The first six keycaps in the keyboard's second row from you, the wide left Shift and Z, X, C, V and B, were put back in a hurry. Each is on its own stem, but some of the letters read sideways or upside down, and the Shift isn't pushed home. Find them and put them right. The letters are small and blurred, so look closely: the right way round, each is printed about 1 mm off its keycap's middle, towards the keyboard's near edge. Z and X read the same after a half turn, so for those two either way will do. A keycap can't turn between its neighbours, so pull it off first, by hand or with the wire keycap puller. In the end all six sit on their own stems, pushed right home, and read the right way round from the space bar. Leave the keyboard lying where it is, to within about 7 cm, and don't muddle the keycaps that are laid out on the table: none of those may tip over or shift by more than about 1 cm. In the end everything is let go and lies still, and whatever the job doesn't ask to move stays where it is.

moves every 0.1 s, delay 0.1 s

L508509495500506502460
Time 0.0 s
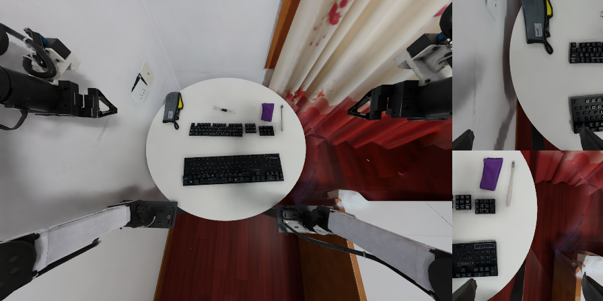C568 R589567302500589546600501499092 L413568308501590543600501495092

L515517491499513503460
L528529483500524506460
L537534478501532508464
L544541472501539509476
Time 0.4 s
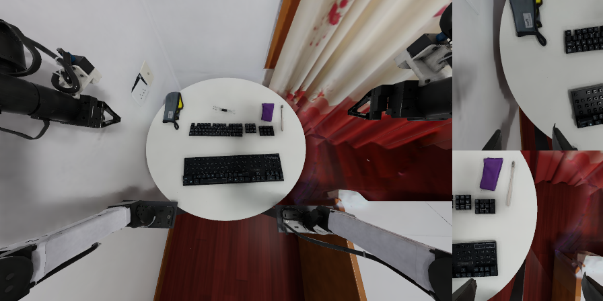C568 R589567302500589546600501499092 L421578304506592540597504475025

L545545471501543510493
L545548470501544511500
L545549471501544511500
L543548472501543511500
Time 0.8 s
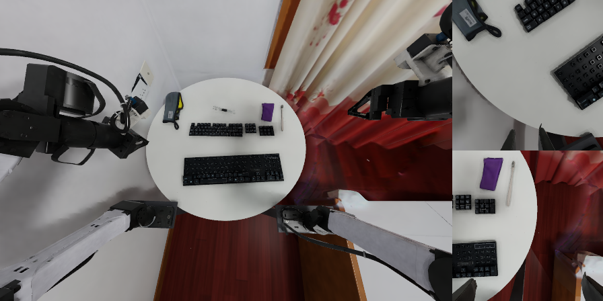C568 R589567302500589546600501499092 L435593295515593535578510438018

L541547473501542511500
L537544475501538511500
L534540477501535510500
L528534481502530509500
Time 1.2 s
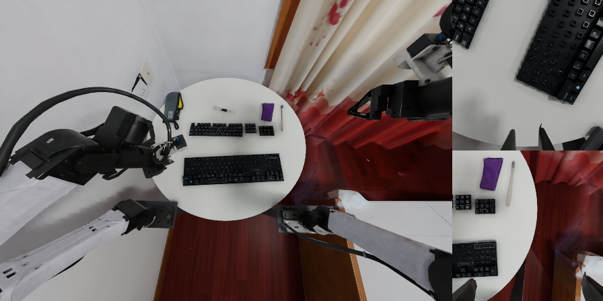C568 R589567302500589546600501499092 L450610285520595525541515410018

L524532484501526508500
L517525488501520506500
L514520490501516505500
L507511495501510504500
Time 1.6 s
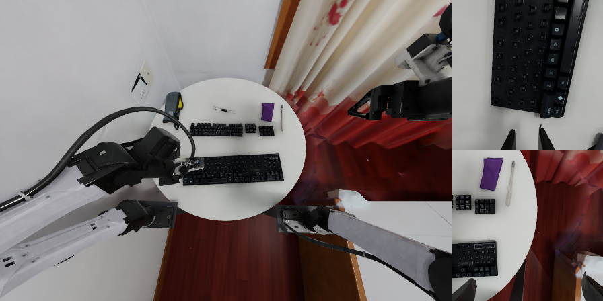C568 R589567302500589546600501499092 L459620279520596519513517402018

L503505498501506502500
L500502501502503501500
hold
hold
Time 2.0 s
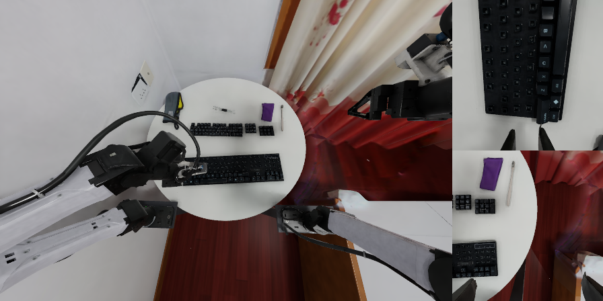C568 R589567302500589546600501499092 L460622278519597518507517402018

hold
hold
hold
hold
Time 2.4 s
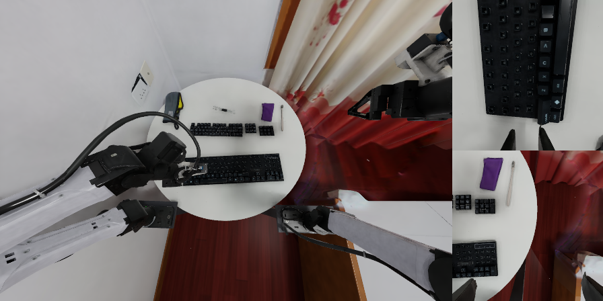C568 R589567302500589546600501499092 L460622278519596519506518402018

hold
hold
L500504500499500502488
L498510500497500503488
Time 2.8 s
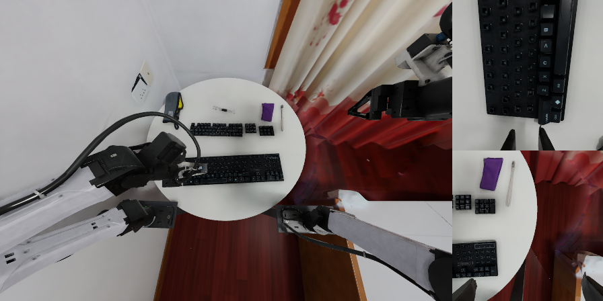C568 R589567302500589546600501499092 L460622279519596519506518402014

L497515500495500505500
L495518500494500506500
L495518500494500507500
L495518500494500507500
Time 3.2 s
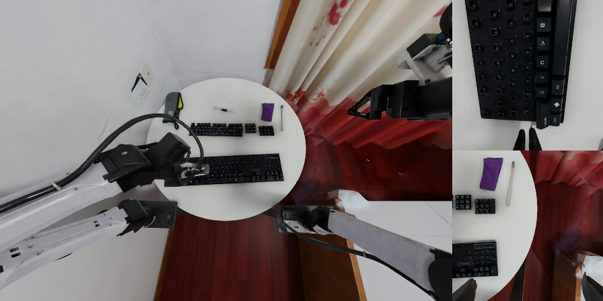C568 R589567302500589546600501499092 L459626278515598515504515401002

L494518499493499507500
L493519498493499507500
L495513498494499505500
L494512498495498505500
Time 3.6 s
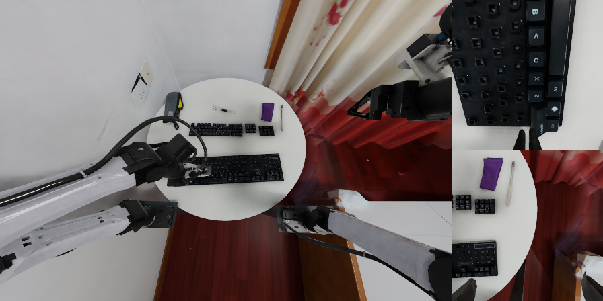C568 R589567302500589546600501499092 L458631277508599509502509400002

L494511498495498505500
L495509499495498504500
L495509499496498504500
L495508499496498503500
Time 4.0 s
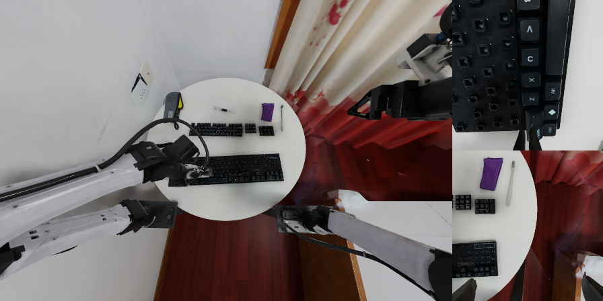C568 R589567302500589546600501499092 L458634277504600505501505400002

L496507499496498503500
L495507499496498503500
L495508499496498503500
L495508498496498503500
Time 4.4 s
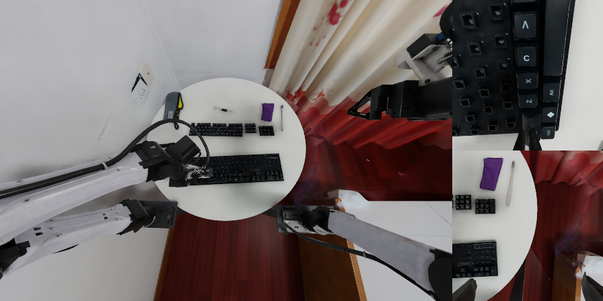C568 R589567302500589546600501499092 L457635276501600503501503400002

L495509498495498504500
L494508498495498504500
L494507497495498503500
L494507496496498503500
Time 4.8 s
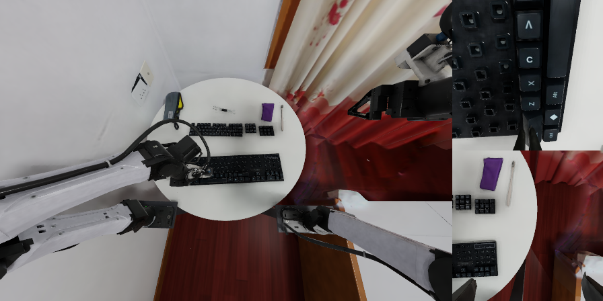C568 R589567302500589546600501499092 L457636277500600503501503400002

L494507496496498503500
L494507496495498503500
L494507496495498503500
L494507496495498502500
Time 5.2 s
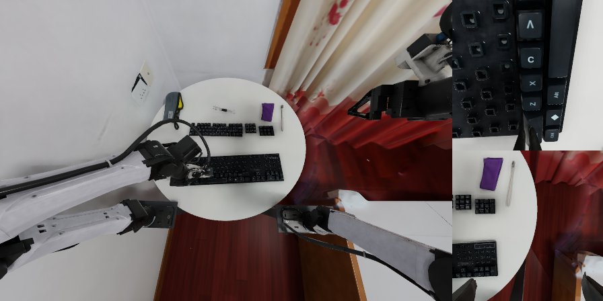C568 R589567302500589546600501499092 L457636277500600503501503400002

L495506495495498502500
L495505495496498502500
L497503497497498501500
L498503498497498500500
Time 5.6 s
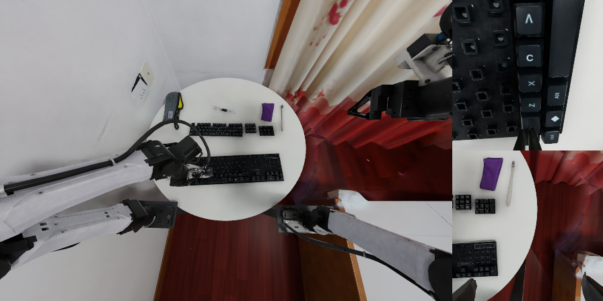C568 R589567302500589546600501499092 L456637277498600502502502400002

L498502498
L498502498
L498502498
L499502498
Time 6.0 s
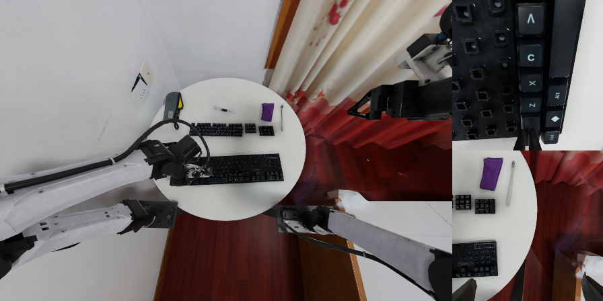C568 R589567302500589546600501499092 L456637277499600501503501400002

L501496500501500499500
L503490502504500496500
L504486504506500494500
L506482505507500493500
L505485504506500495500
L503490503504500496500
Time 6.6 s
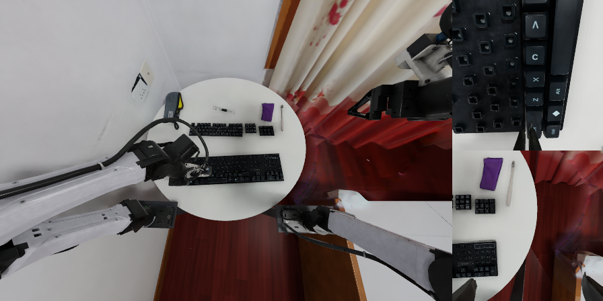C568 R589567302500589546600501499092 L457634278504600506503506400002

L514493502502500498528
L525495502501500498528
L534495502500499499514
L539493505501498498500
